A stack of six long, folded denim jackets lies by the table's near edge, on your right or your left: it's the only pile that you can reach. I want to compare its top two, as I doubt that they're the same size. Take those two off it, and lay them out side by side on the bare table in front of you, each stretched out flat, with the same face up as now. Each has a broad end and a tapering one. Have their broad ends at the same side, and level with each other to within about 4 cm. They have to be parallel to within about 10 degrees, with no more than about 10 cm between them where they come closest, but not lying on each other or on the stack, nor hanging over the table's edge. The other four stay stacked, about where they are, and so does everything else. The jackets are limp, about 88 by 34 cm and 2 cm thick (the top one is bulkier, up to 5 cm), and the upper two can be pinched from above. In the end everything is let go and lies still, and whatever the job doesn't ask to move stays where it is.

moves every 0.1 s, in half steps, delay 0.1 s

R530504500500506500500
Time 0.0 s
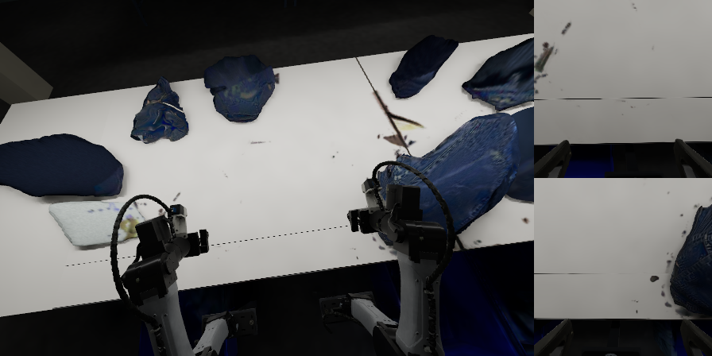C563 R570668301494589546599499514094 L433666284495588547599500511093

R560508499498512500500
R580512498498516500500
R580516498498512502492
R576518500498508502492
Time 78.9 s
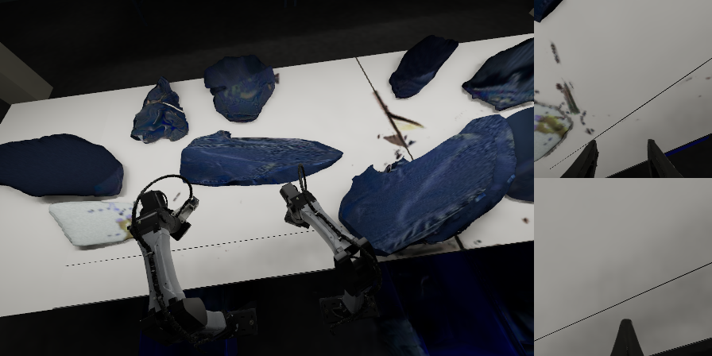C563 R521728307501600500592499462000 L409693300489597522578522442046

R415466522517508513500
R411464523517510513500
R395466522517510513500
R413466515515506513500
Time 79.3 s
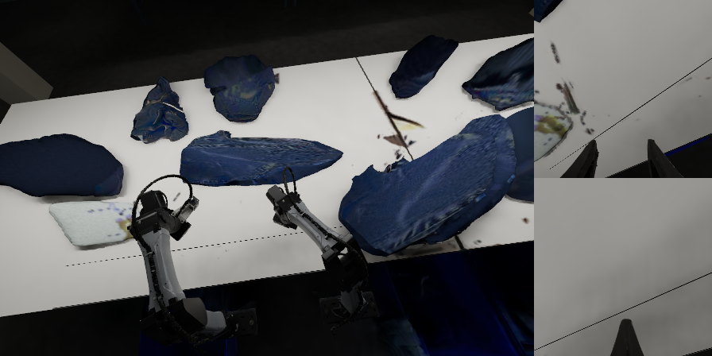C563 R509730307501600502591500460000 L409693300489597522578522442046

R415466512513508511500
R415464514513510513500
R399464515513510513500
R415464510513506513500
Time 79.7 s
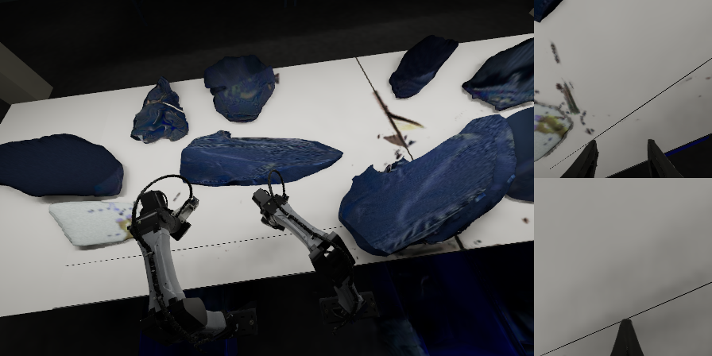C563 R497733307500600502591501458000 L409693300489597522578522442046

R416464506511506513500
R416466506511508513500
R403466511511508513500
R404472503511508513500
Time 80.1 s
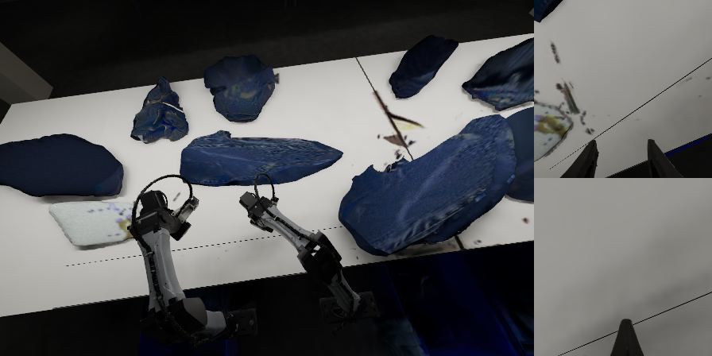C563 R485735306499600503590502456000 L409693300489597522578522442046

R418474502509506513500
R434472503509508513500
R446466507509506515500
R449464509511506515500
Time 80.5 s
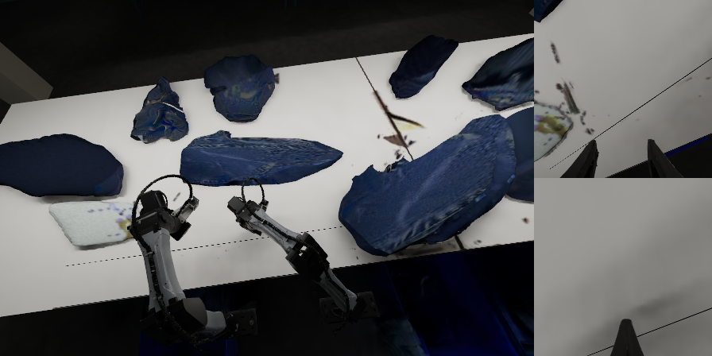C563 R475739304499600503589502454000 L409693300489597522578522442046

R454462508511504515500
R453462510513502515500
R455462512513502515500
R453462514513502517500
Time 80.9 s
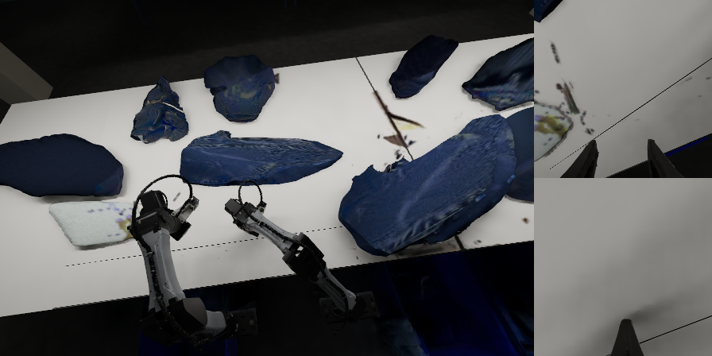C563 R473741303499600502588502452000 L409693300489597522578522442046

R453460518513502519500
R451460517515502519500
R453456518515500519500
R457456516513500517500
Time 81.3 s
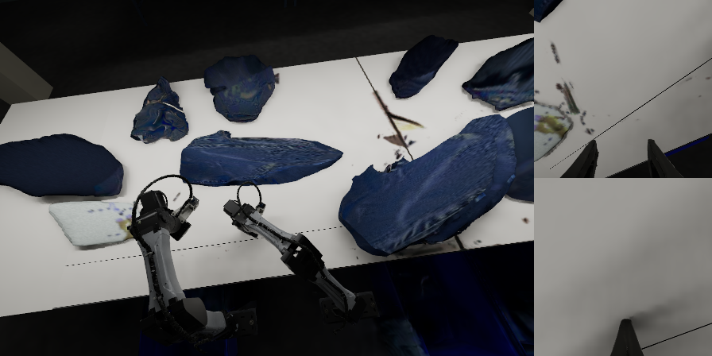C563 R471743303499600503587502451000 L409693300489597522578522442046

R461456516513500515500
R463456516513500515500
R465456516513500515500
R467456516513498515500
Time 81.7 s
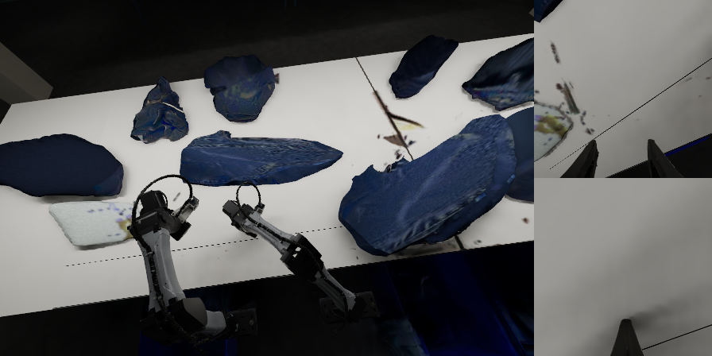C563 R470743303498600503587503451000 L409693300489597522578522442046

R471458514511498513500
R479462513509500511500
R489468511508500508500
R496476508504500504500
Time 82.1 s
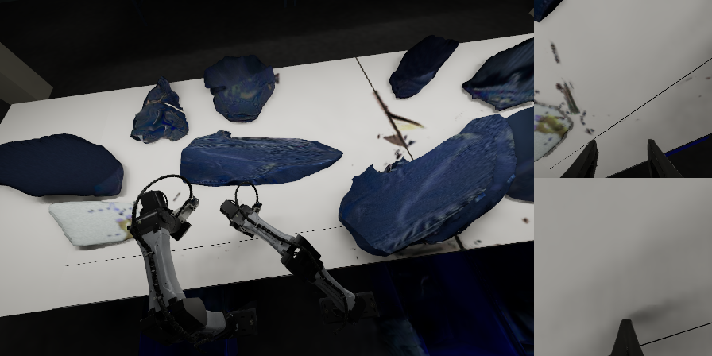C563 R466741304494600506587508452000 L409693300489597522578522442046

R500478504
R500480504
R502484502
R502490502
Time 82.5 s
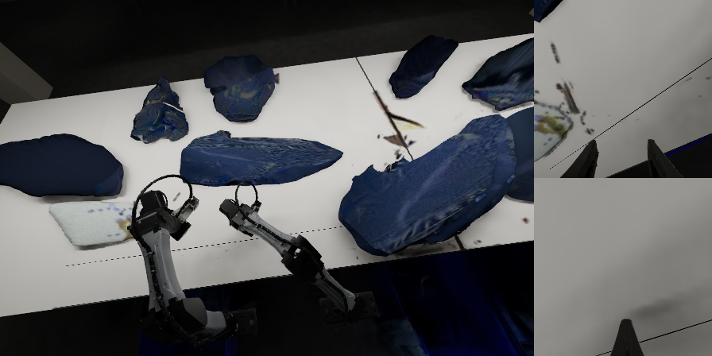C563 R465739305492599508587511452000 L409693300489597522578522442046

R504496500
R504502500
R504502500
R504502500
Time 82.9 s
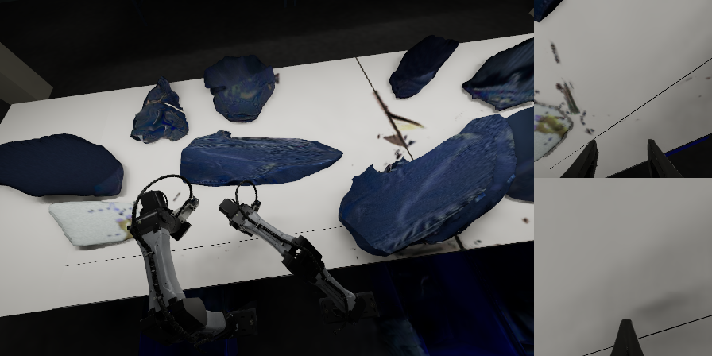C563 R465737305491599508587512452000 L409693300489597522578522442046

R504502500
R502504500
R502504500
R502504500
R502504500
hold
R540476494502498500514
R577448490502494500509
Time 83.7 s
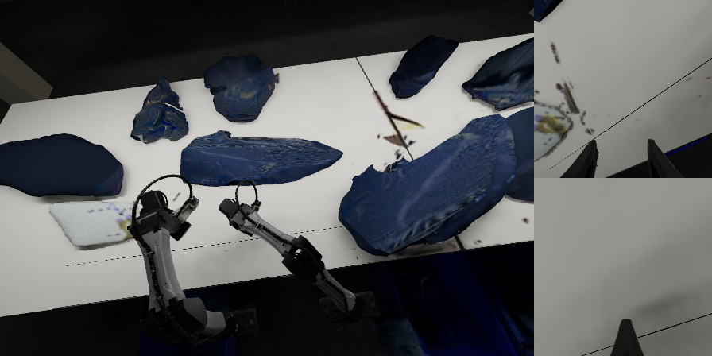C563 R466737305492599508587511452001 L409693300489597522578522442046

R609422490506490500513
R612404506510488505505
R600422509510488505512
R586450507508488500508
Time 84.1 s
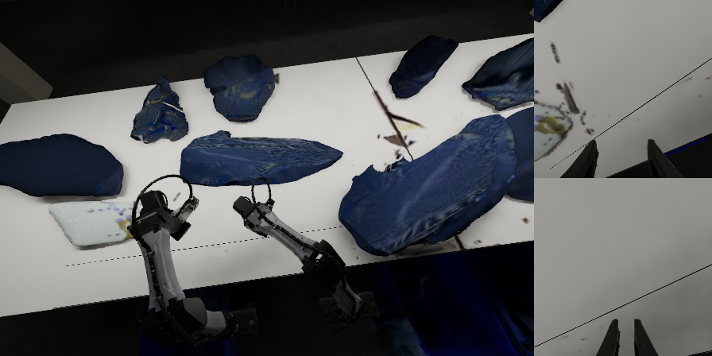C563 R483724302492599509588511454017 L409693300489597522578522442046

R578474502504486496500
R554492499502488496500
R558488503502488496506
R566482505504490496506
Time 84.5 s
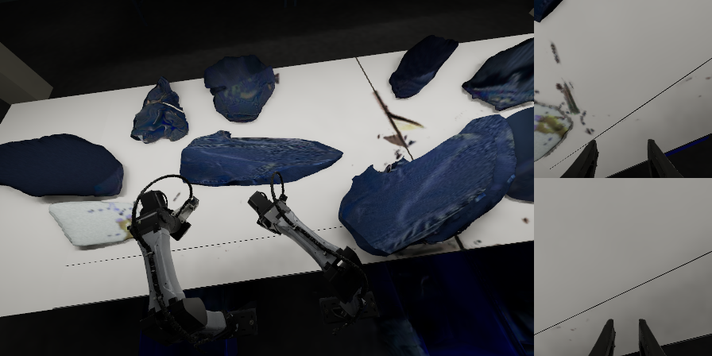C563 R495717303492599512590513458024 L409693300489597522578522442046

R580476506506490496500
R564480505504492496500
R564480505504490496506
R568486506504488496506
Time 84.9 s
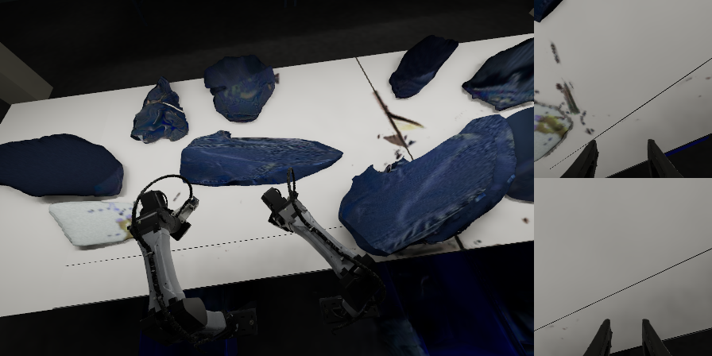C563 R506712305492598516590514460030 L409693300489597522578522442046

R582486502502488494500
R566488503502490496500
R562484505502490496506
R566486503502488494506
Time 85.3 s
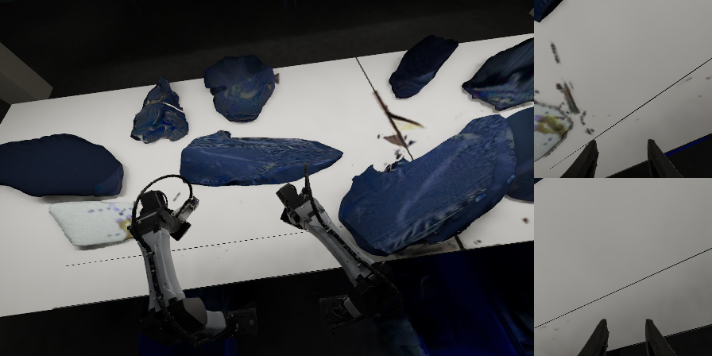C563 R517708307492598519591514462035 L409693300489597522578522442046

R578484502502488494500
R564488501502490496500
R564488501502488496506
R566490503500488494506
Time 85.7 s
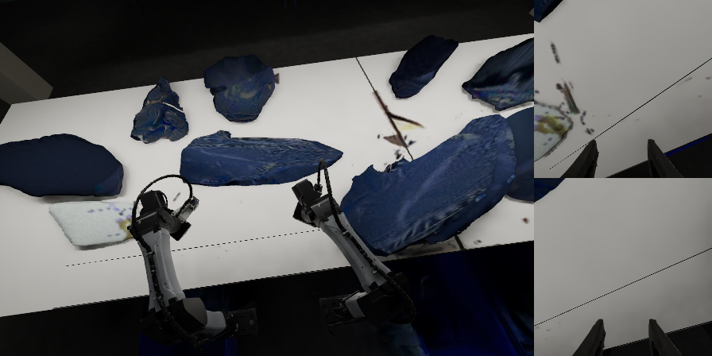C563 R528703308493597522592514464041 L409693300489597522578522442046

R578488504500486494500
R562492501500490496500
R560492501500488496500
R562494501500486496500
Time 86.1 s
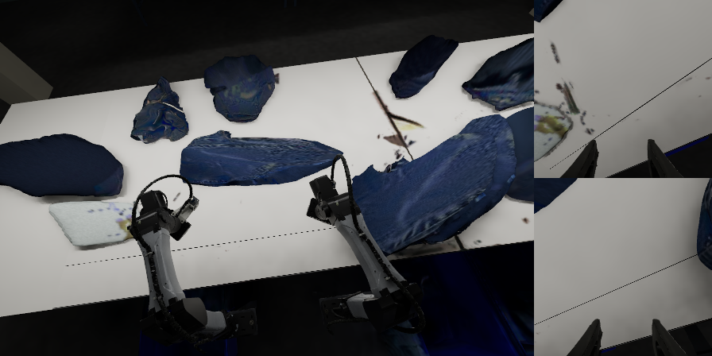C563 R540699310496597524593513467045 L409693300489597522578522442046

R574494504500486496500
R558498503500488498500
R556498503500486500507
R558502503500484500506
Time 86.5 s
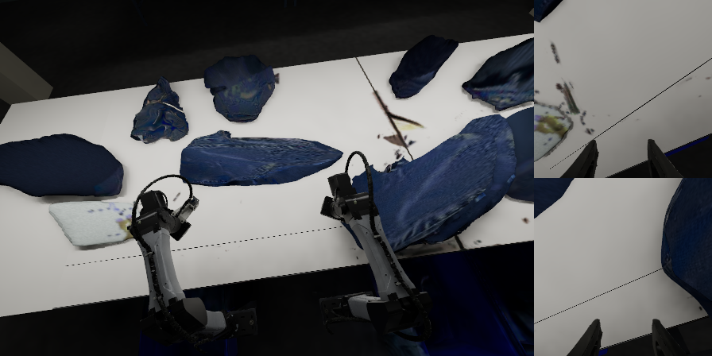C563 R552697311498597526594510468047 L409693300489597522578522442046

R570502508500486500500
R554502507500488500500
R550502507500486500500
R555500511502486500500
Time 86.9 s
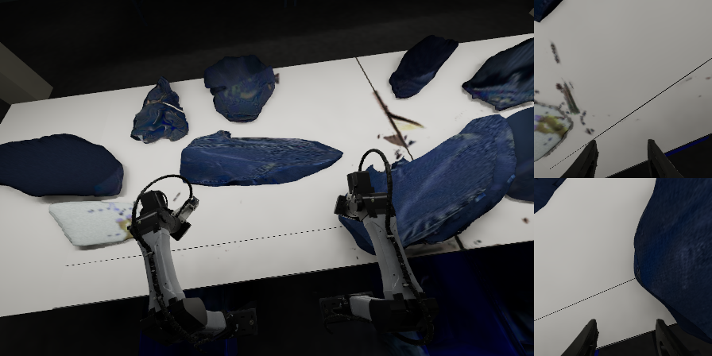C563 R564696312500597526595508470051 L409693300489597522578522442046

R571498516502486500500
R557496517504488500500
R553498521504486500500
R555504521502484500500
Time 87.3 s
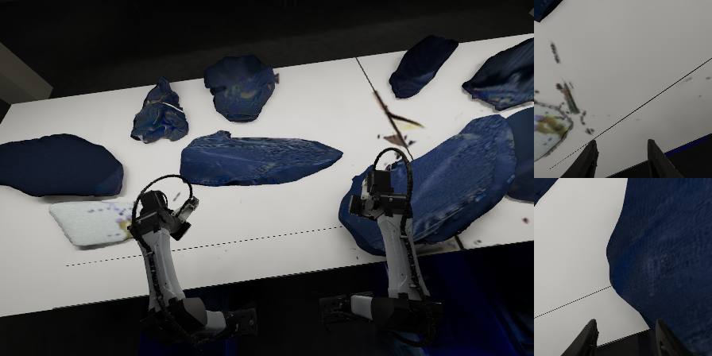C563 R576694312503596528596505472051 L409693300489597522578522442046

R569504524502486502500
R557508523500488502500
R555508523502486502504
R557508523502484502504
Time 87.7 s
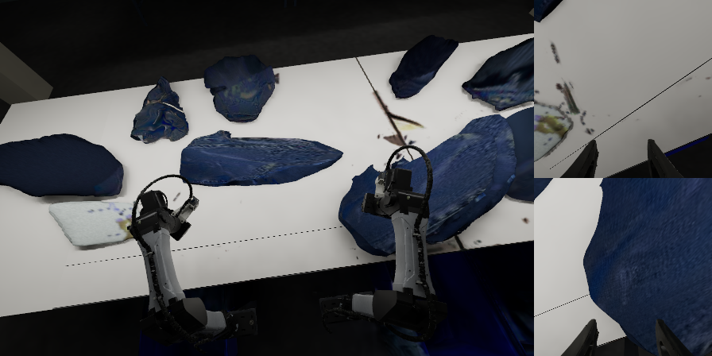C563 R588693314505596529596503474052 L409693300489597522578522442046

R569506526502486502500
R557508523502488502500
R555510525502486502500
R559510523502486502500
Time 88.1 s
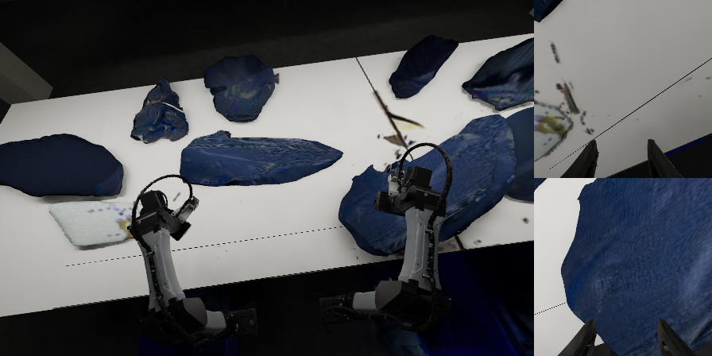C563 R600692315506595530597501476055 L409693300489597522578522442046

R573508530504486502500
R559510523502490502500
R557512523502488502500
R559512523502486504500
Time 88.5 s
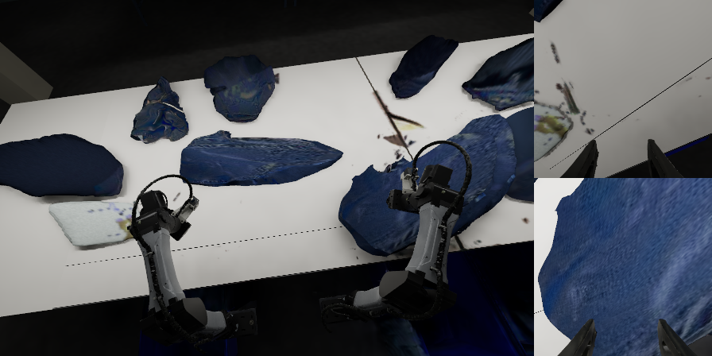C563 R612691317508595531597499478055 L409693300489597522578522442046

R569510528504486502500
R561514521504490504500
R547516521502488504505
R537514522502488506505
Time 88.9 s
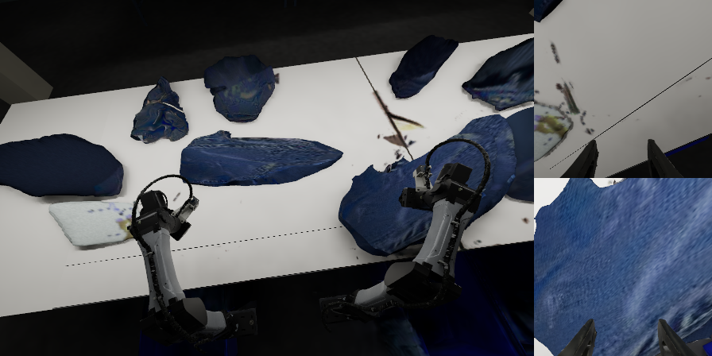C563 R623690318510594532598496480056 L409693300489597522578522442046

R535514524504488506500
R529518520502490506500
R525520515502492508500
R519520517502492508500
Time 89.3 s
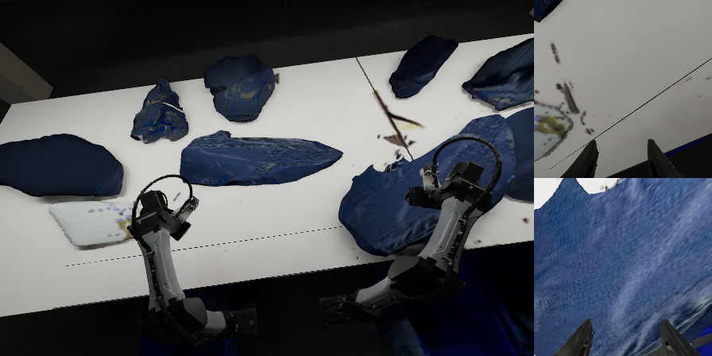C563 R629689320510594533598495483059 L409693300489597522578522442046

R515520519502494508500
R513520517502494508500
R515520517504494508500
R517520517504494508500
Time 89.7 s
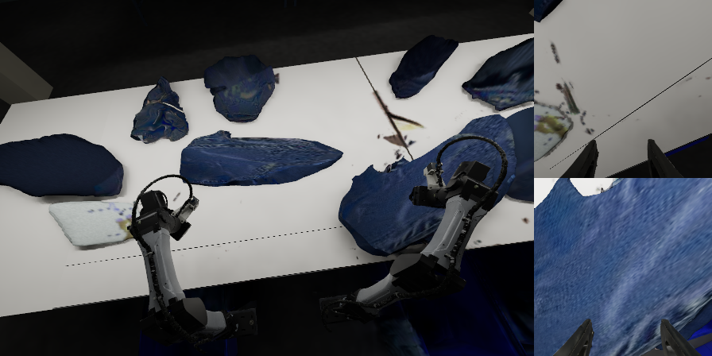C563 R632689320511594533599495484059 L409693300489597522578522442046

R513522517502494508500
R505522518502496508500
R499524518502496508500
R497522516502496508500
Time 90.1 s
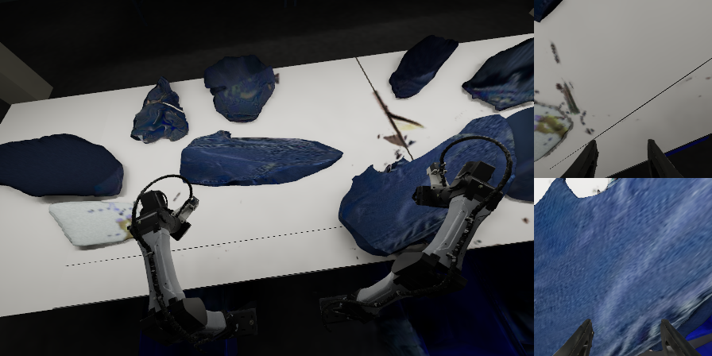C563 R634689320511594533599494484059 L409693300489597522578522442046

R497522516502496508500
R497522516502496508500
R497520516502496508500
R499514512502498506500
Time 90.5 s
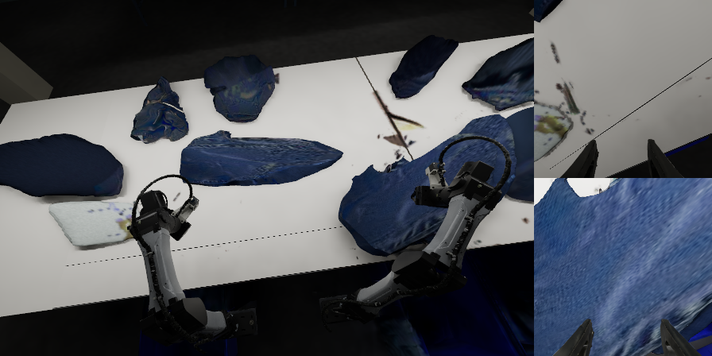C563 R634691321508594533599496485059 L409693300489597522578522442046

R502504508
R502496506
R504492502
R504496500
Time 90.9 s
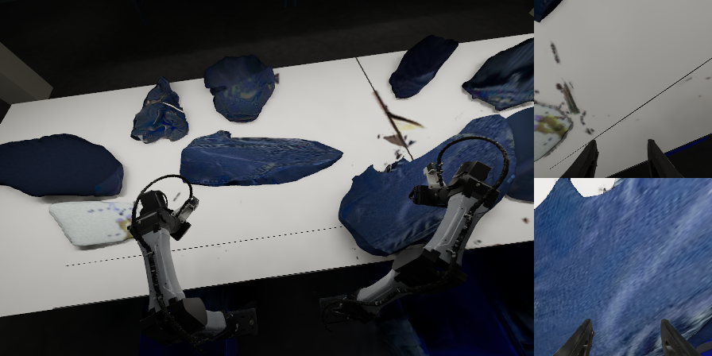C563 R633692322506594533599499486059 L409693300489597522578522442046

hold
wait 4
R502520508498500500500
R501542516494500500500
R501558520490500499500
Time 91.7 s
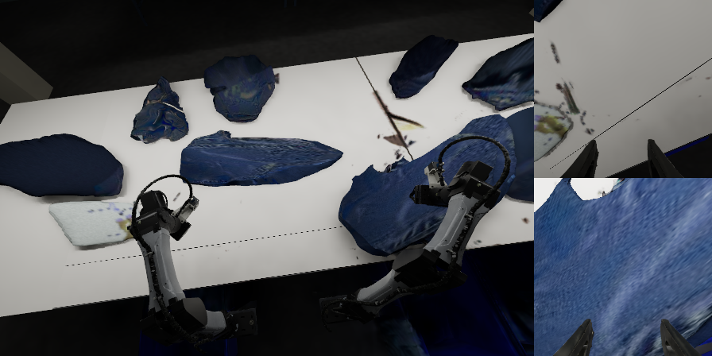C563 R634692323507594535599498486059 L409693300489597522578522442046

R503568518488500501500
R499564518488500501500
R495542514490500499500
R493534510492502500500
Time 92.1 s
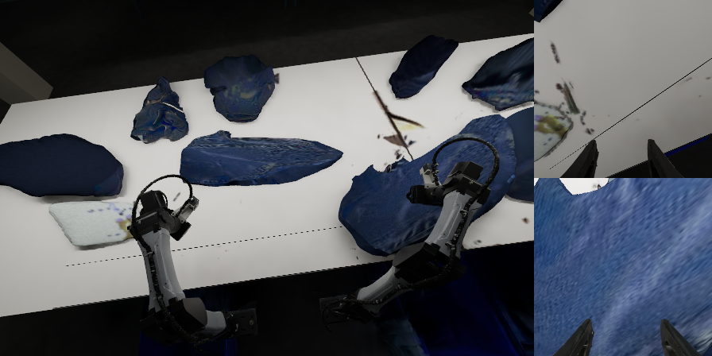C563 R636700325506595531599498487059 L409693300489597522578522442046

R494530508492502500500
R494532508492502500500
R494536506490502501500
R492538506490502501500
